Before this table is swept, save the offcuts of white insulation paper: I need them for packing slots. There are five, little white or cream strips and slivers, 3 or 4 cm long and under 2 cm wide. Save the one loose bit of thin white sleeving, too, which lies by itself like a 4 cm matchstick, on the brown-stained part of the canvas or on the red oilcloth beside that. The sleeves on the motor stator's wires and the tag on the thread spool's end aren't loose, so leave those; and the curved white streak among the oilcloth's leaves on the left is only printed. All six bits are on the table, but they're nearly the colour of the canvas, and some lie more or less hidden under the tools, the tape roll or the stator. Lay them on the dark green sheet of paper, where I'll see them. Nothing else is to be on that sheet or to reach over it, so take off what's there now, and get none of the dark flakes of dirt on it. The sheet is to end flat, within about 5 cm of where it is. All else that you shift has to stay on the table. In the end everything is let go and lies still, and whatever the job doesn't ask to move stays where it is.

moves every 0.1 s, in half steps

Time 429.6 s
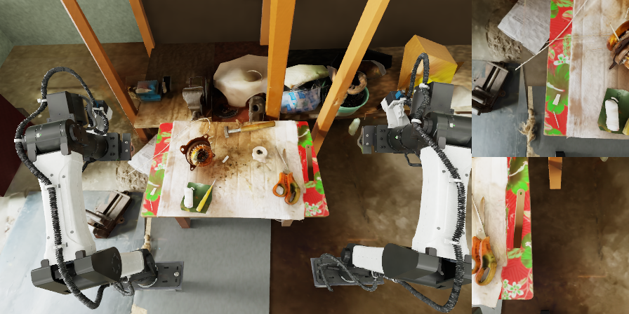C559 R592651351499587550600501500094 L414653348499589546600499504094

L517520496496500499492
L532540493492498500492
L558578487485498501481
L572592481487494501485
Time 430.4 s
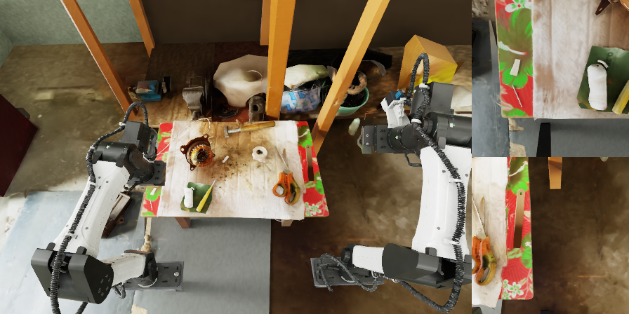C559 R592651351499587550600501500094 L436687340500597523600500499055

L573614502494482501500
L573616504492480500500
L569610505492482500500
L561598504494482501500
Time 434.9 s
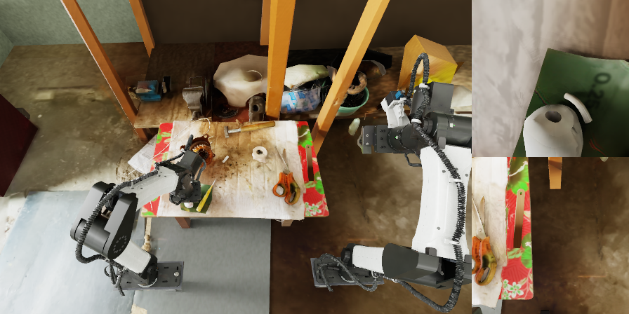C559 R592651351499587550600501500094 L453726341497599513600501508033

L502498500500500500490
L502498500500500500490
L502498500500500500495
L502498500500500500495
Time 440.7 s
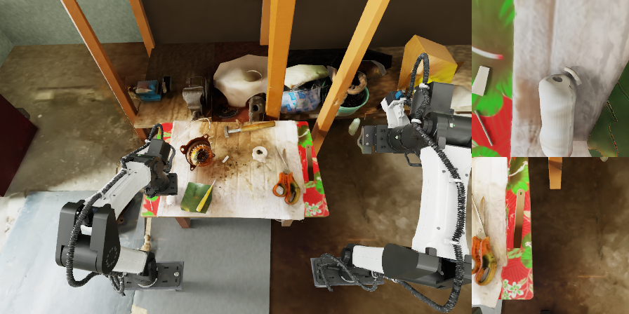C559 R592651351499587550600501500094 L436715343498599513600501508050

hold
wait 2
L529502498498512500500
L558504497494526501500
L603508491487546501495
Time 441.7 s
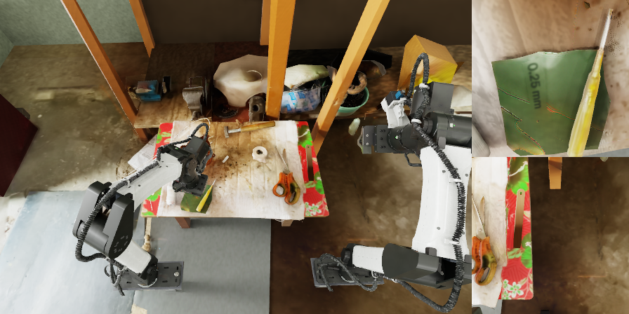C559 R592651351499587550600501500094 L462714343501600506595501470037

L554520477482532506500
L525518479486520507500
L510518482488512506500
L500520484490508506500
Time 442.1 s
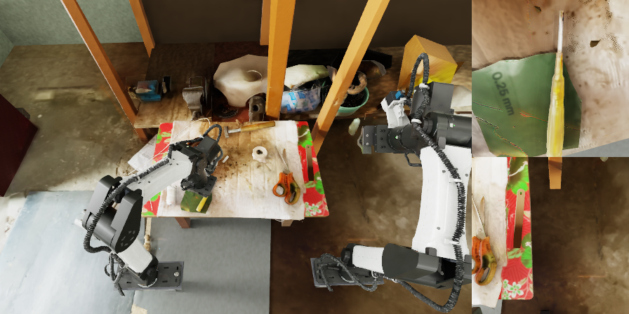C559 R592651351499587550600501500094 L467714342501600503592500462035

L499520485490506506500
L499520485491504504500
L501518486491504504500
L501516488493504505500
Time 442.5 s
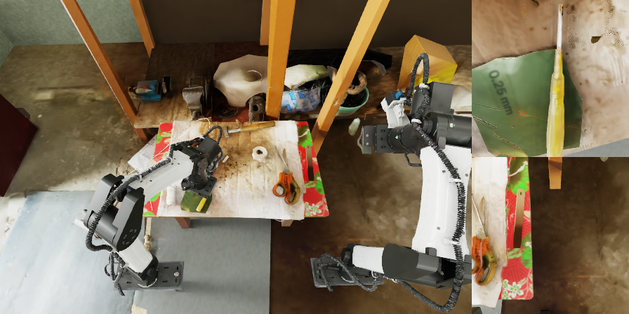C559 R592651351499587550600501500094 L467715341500600501592500461035

L500510490495504503500
L499506494
L498502498
L498502498
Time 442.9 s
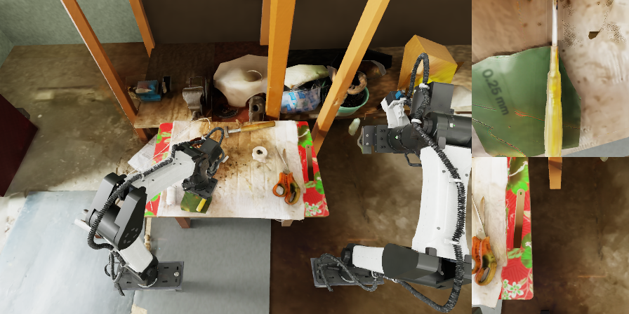C559 R592651351499587550600501500094 L467716340499600500591501459035

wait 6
L500518498
L500534498
L500546498
L503550503
L508542510507498497500
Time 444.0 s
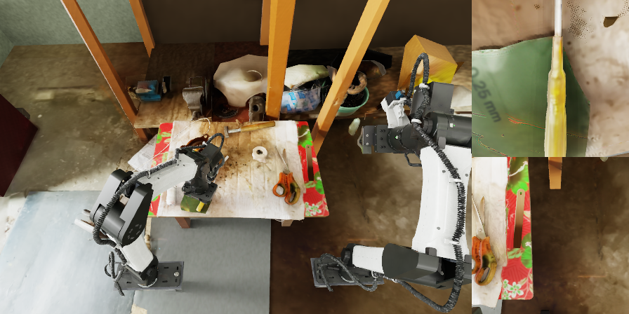C559 R592651351499587550600501500094 L466722338497600496591501459035

L509534512507498495500
L509530514509498496500
L507528514507498495500
L508522512507498495500
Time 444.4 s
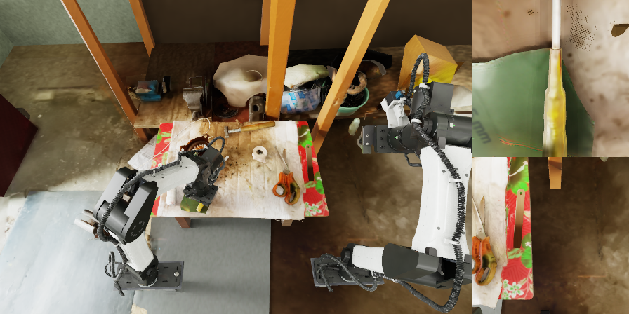C559 R592651351499587550600501500094 L466727338497600497591501459035

L508514512507498497500
L506506510507498497500
L506504510505498497500
L504504509505498497500
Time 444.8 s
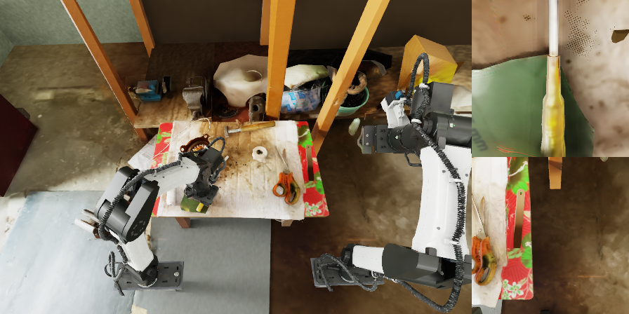C559 R592651351499587550600501500094 L467727339498600498591501458035

L504504509505498497500
L503504507
L501504504
hold
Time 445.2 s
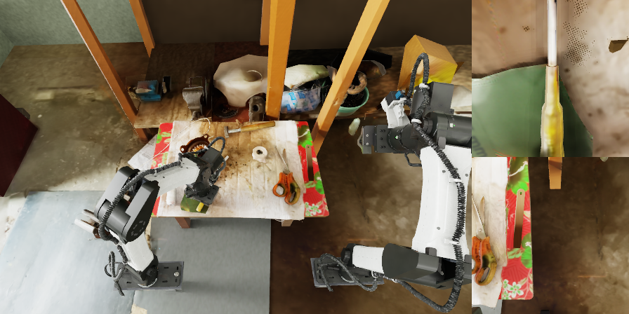C559 R592651351499587550600501500094 L467728340499600499591501459035

hold
hold
hold
hold
hold
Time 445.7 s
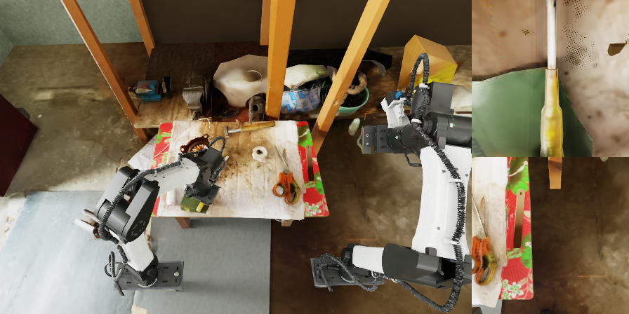C559 R592651351499587550600501500094 L467728340499600500591501459035

L498500500500498500495
L498500500500498500495
L498500500500498500490
L500498500500500500490
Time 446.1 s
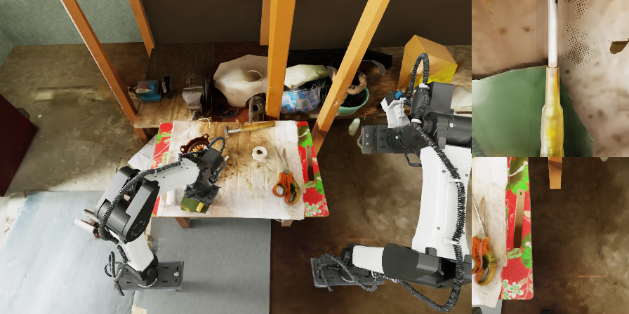C559 R592651351499587550600501500094 L467728340499600499591501459024

L500498500500500500490
L500498500500500500490
L500498500500500500491
L500498500500500500492
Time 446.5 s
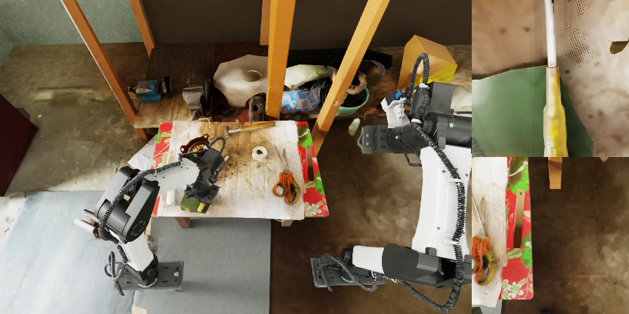C559 R592651351499587550600501500094 L467728340499600499591501459015

L500498500500500500495
L500498500500500500495
L500488500500500500505
L500476500
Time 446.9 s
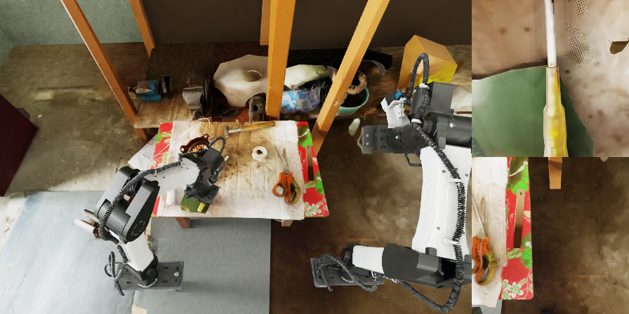C559 R592651351499587550600501500094 L467728340499600499591501459015

L500458500
L500438500
L503432505
L503432505
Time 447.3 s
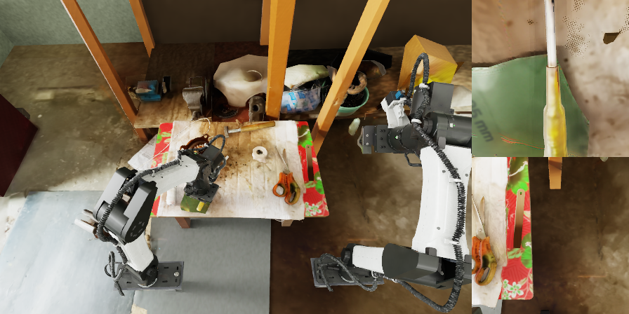C559 R592651351499587550600501500094 L467724339498600498591501459015

L502446502
L500460500
L502468502
L503470505
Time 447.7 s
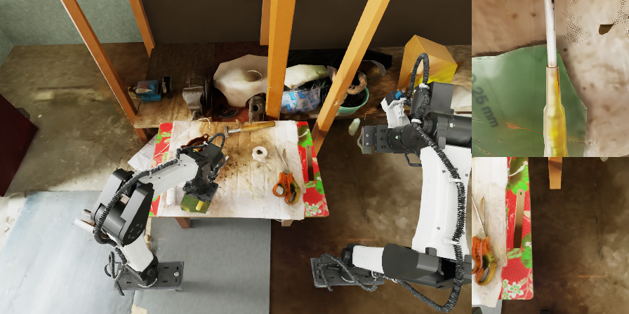C559 R592651351499587550600501500094 L467722339497600497591501459015

L505470507505500497500
L505470507507500497500
L505472507507500497500
L501482504
